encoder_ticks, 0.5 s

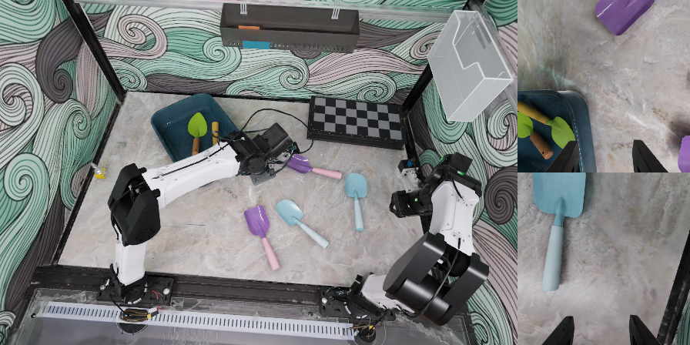R joints -30 81 61 -60 -9 -40, 242 -421 132, 24 5 -97, 17 -99 -1, 46. L joints -50 115 100 -54 -19 18, 341 -20 154, 48 -6 -88, -80 -44 -41, 44. Camera -110 -36 893, 50 2 -87, 6 -100 1
1710,2974,2745,1363,1947,1591,46,1481,3352,3187,1435,1828,2256,44

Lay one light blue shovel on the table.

1710,2974,2745,1363,1947,1591,46,1388,3441,3359,1263,1889,2444,46
